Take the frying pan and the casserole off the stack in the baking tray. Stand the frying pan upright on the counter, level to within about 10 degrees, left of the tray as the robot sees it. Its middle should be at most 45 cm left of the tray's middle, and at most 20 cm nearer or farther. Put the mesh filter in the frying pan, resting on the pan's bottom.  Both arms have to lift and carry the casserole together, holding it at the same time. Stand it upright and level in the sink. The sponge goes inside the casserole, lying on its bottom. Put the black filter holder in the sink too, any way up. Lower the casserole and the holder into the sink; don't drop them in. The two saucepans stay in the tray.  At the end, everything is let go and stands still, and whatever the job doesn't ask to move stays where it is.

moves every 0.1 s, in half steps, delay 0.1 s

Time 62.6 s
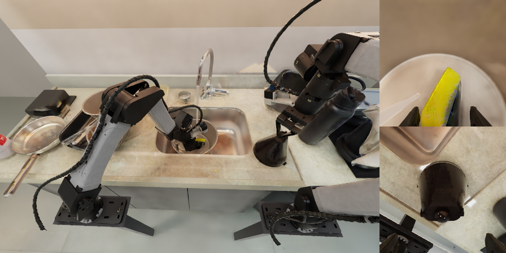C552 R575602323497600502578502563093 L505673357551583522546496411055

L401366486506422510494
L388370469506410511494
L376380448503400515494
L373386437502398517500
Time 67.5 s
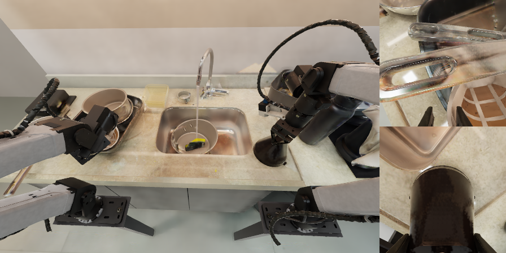C552 R575615323497600503577501563068 L405621323443575535556504583026

R495448497498498500490 L507498516510500494474
R493452505 L514508509500506490490
R495466505 L525528489483514484500
R497482495 L526524485481512473500
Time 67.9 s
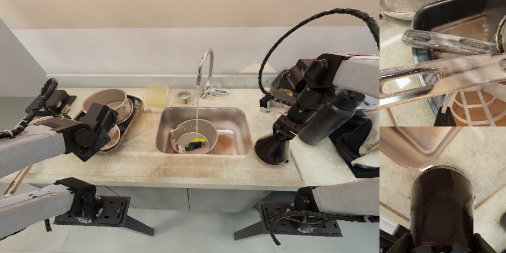C552 R575611324497600502577501564068 L405619326443573539555498583003

R497486493 L527518481480508461500
R498486498 L525508479483502457498
R498486500 L527498479484500460498
R498486502 L535492481486504470498
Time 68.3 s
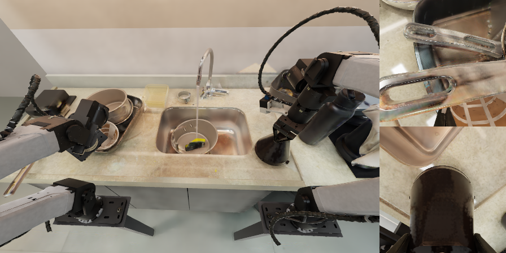C552 R575611323497600500577502564068 L405620325451580536552493585002

R497488503 L538486486488506479498
R500492502 L540480486493504486498
L540476484494502490498
L539470482493500492498
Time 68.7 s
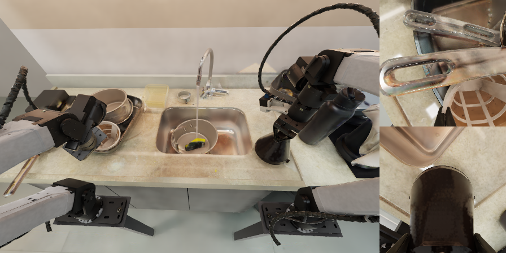C552 R575609323497600501576502565068 L410617323458584534552492585002

L536464477493498494498
L534452477493498496498
L534442477494498499498
L541428493499500496498
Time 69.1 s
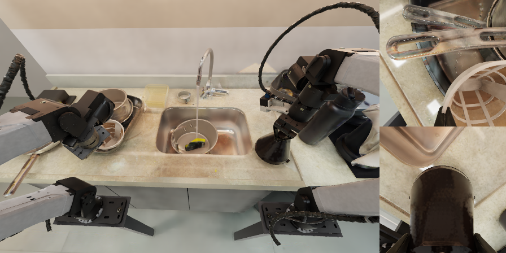C552 R575609323497600501577502564068 L415611320459586532554494584002

L545418508508504493498
L532438511508500493498
L517464508508498493498
L504484501505496497498
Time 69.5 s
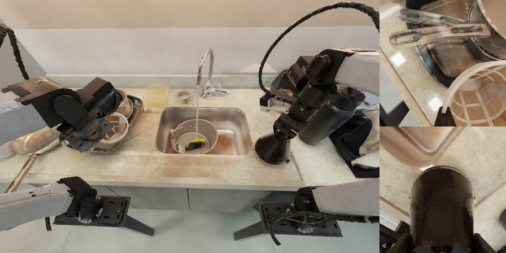C552 R575609323497600501577502564068 L421602321461586533556493582002

L505488505
L507488508505498495498
L506488510507500495498
L508488510507500495498
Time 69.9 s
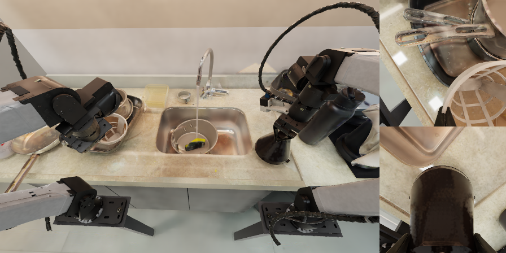C552 R575609323497600501577502564068 L420602320461586532555494583002

L508488510505500497498
L505492507
L503496505
hold
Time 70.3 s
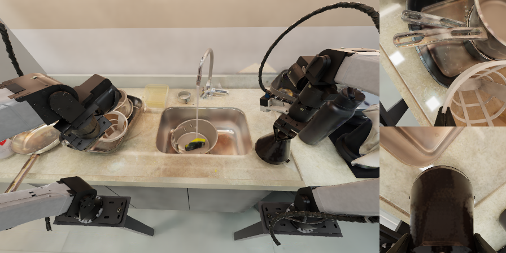C552 R575609323497600501577502564068 L421601321462586534555491583002

hold
L492468498512494503499
L484434499524488503499
L497396512536494494499
L510376521542502487499
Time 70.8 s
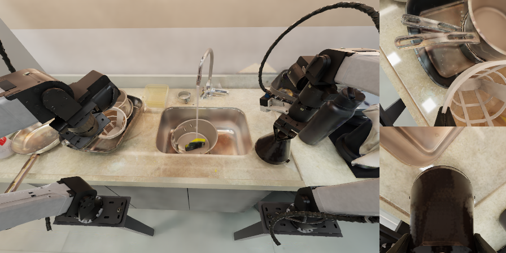C552 R575609323497600501577502564068 L421595322462584539553485583002

L475392531537490481499
R500500502502498500490 L436416539529472480499
R483502511502486500490 L375470536514446481499
R467502519502476500490 L355508538504438480499
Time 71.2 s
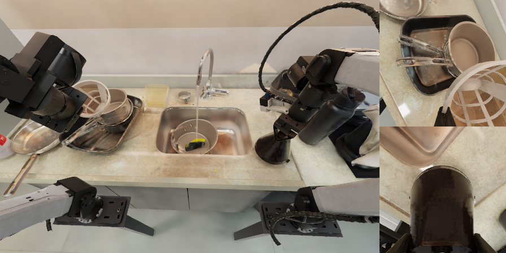C552 R574609323497600502576501564068 L410577326462578549533462587002

R446502529500460500490 L347538536498434479499
R433508536498450500490 L350556541495438478499
R426512537496446499490 L355564546493442474499
R427514535496444499490 L355560546493444474499
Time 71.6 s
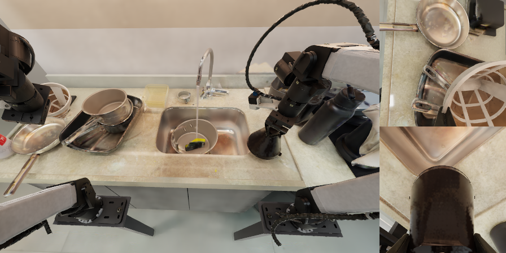C552 R565608329496600503560500580068 L382586326454586520486470594002

R427512535496444499490 L359556547493454474499
R427512535496444499490 L360556541493458476499
R427512535496446499490 L366570532490466473499
R427514535494450499490 L370582525486472472499
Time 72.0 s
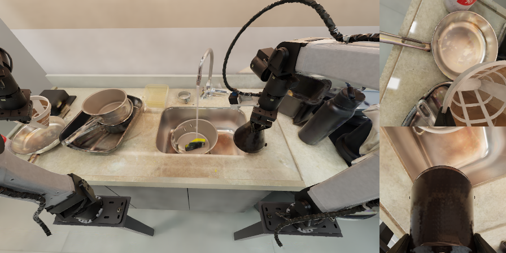C552 R555608335496600502540500592068 L361596330462593501459483590002

R441514526494460499490 L397570520491482477499
R455514517494470499490 L423554514494488482499
R477514501492482498490 L465526509498498489499
R491514496492488498490 L487510505502502492499
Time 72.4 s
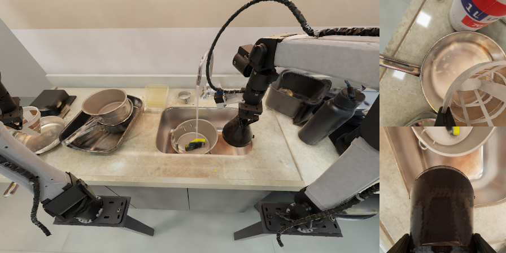C552 R545608342496600503521498598068 L342608333473596490446494584002

R496516491492492498490 L502504500501502494499
R498516489492494498490 L502506500
R498516489492494498490 L500504500
R498516489490496498490 L500506500
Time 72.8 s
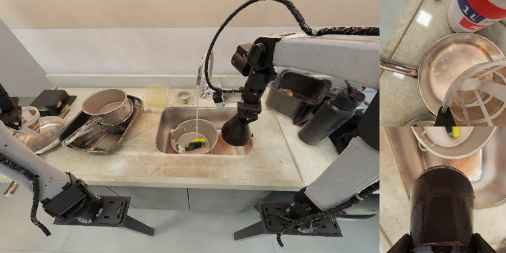C552 R545608342495600503520498598068 L342608334474596490446494584002

R498516489492496498490 L500506500
R498512491492498498490 L500506500
R497506493 L500504500
R499504494
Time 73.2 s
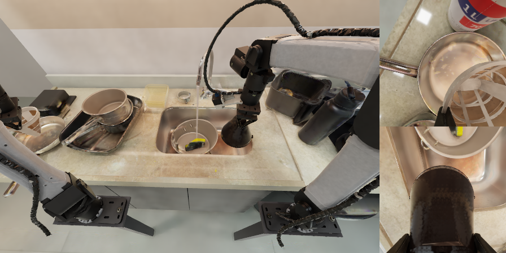C552 R545610341497600500518501598068 L342609334475596491447495584002

R499502496
hold
hold
hold
hold
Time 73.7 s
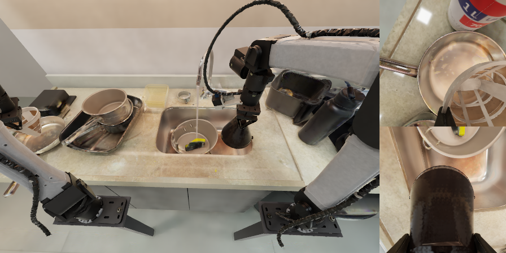C552 R545610341497600499518501598068 L342609334476597491447495584002

hold
R493526513507500504490 L495518505502500502499
R488550528513500507490 L488538508505500505499
R490576526513500505490 L490552506
R490586528513500505490 L496562501500500502499
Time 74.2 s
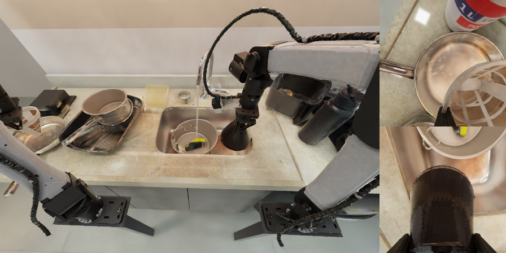C552 R545615341496600499518502598068 L341610334474596492447493584002

R490592526513500505490 L500556498498500500499
R490594526513500505490 L505550497498502500499
R490592526511500505490 L505536495
R491592525511500505490 L505524495
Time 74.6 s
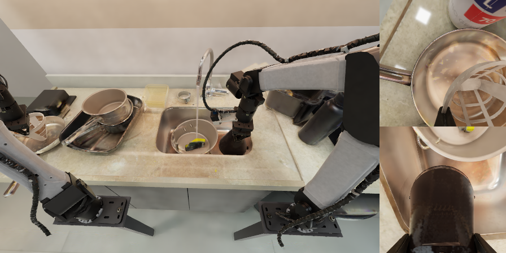C552 R545631340496600499518502598068 L342618334475596491447494584002

R488588526509500504490 L500514498
R486586528509500504490 L502512498
R481578531509500504490 L513514488495498495525
R479574528509500504490 L521516478490498492524
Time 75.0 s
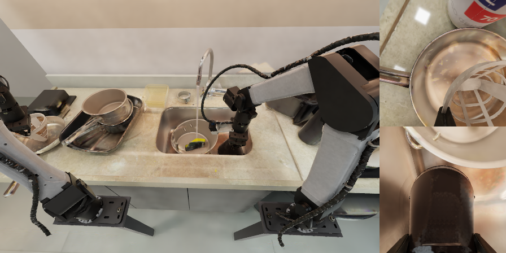C552 R545646340497600498518503598068 L341618334475596492447493585005

R484564519506500501490 L531490478490498490517
R491556512502502500490 L539466480488500489500
R494534509 L540430478490502492506
R498516510 L531396478495504495506
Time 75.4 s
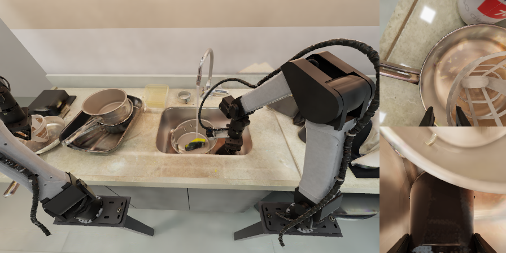C552 R543656341497600497517504599068 L344618331479597487447499585026

R502506498500502500514 L521372470502502502517
R507506487495502497512 L514360456505500505514
R510478482493502496509 L509380457507500508513
R513450478491502496500 L502406462507498506506
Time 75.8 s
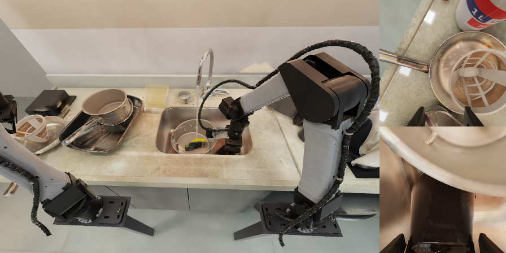C552 R543657341498600496517504598079 L344601329477597489447497585045

R513412476491502496500 L508448475
R510376484493504496500 L511472486
R504344493498504498507 L512482492
R504330491498504500506 L509482496
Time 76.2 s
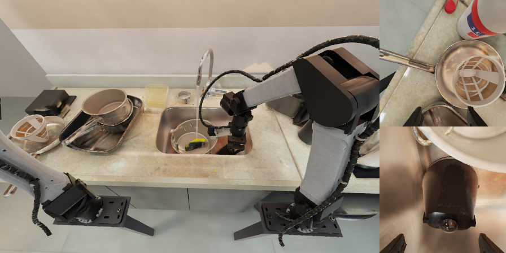C552 R544643339499600492517508598082 L344594325476597490447496584049

R509328479500502500508 L507482497
R513330470500502500505 L507482497
R522348445502502500500 L504482499
R530366427502502500500 L504484499
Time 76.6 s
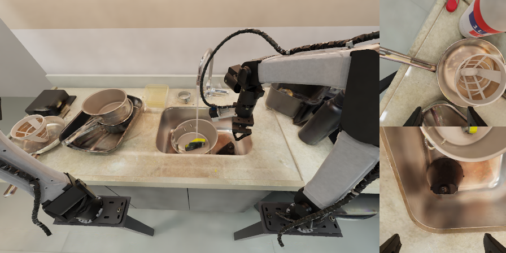C552 R544617339497600496517504599089 L345593325477597490447496585049

R530400427502502500500 L502490500
R525424442504504501500
R516458467
R510478484
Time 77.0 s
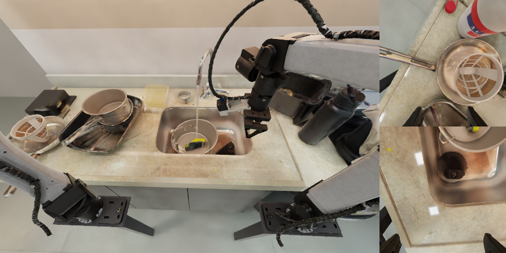C552 R547605330496600498516502599089 L345591325476597491447494585049

R506488493
R502490498
R502490500
R502490500
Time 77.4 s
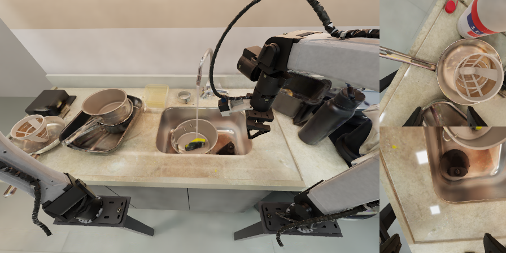C552 R548604328497600497517503599089 L345591325476597491447494585049

R502490500
R502490500
R502494500
hold
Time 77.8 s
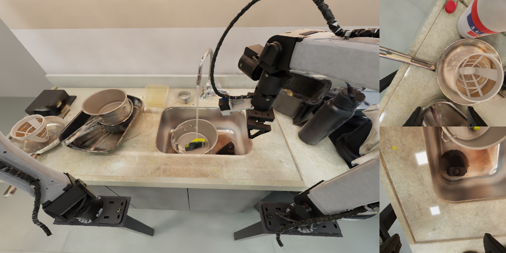C552 R548603328496600498518502598089 L345591325476597491447494585049

hold
hold
hold
hold
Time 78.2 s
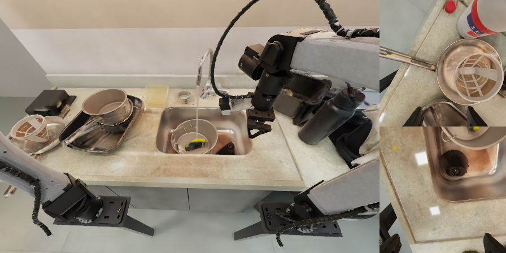C552 R548602328496600499518502598089 L345591325476597491447494585049

hold
hold
hold
hold
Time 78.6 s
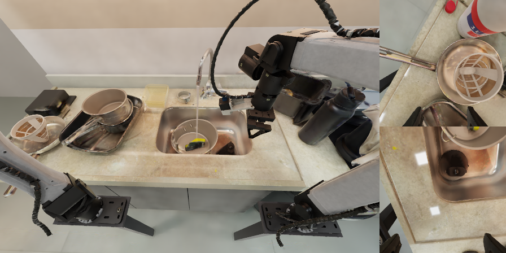C552 R548602328496600499518502598089 L345591325476597491447494585049

hold
hold
hold
hold
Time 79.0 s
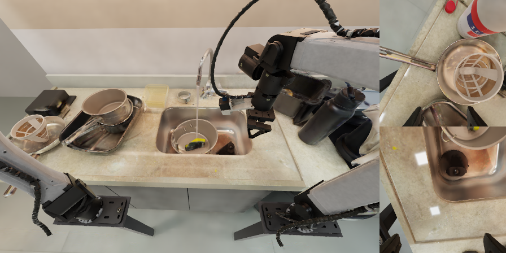C552 R548602328496600499518502598089 L345591325476597491447494585049

done
